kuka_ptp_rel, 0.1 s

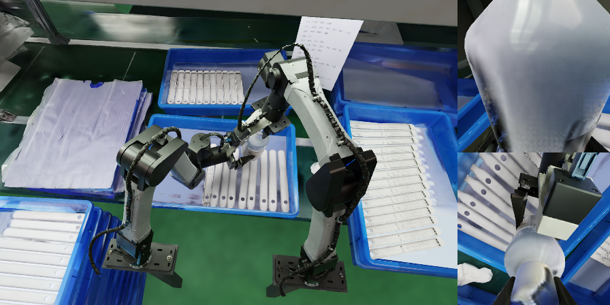R joints 24 110 117 -89 -8 -107, 339 -75 259, 8 19 -98, 74 64 19, 37. L joints -28 118 38 75 36 15, 357 -52 145, 43 -90 -6, -89 -41 -21, 71. Camera -130 -13 874, 53 3 -85, 9 -100 2

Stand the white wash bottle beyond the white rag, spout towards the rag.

R: PTP_REL {A1 0.02, A2 -0.02, A3 -0.08, A4 -0.03, A5 0.00, A6 0.02}
R: GRIP(0.3)
L: PTP_REL {A1 -0.04, A2 0.25, A3 -0.14, A4 0.66, A5 0.01, A6 -0.27}
L: GRIP(93.2)
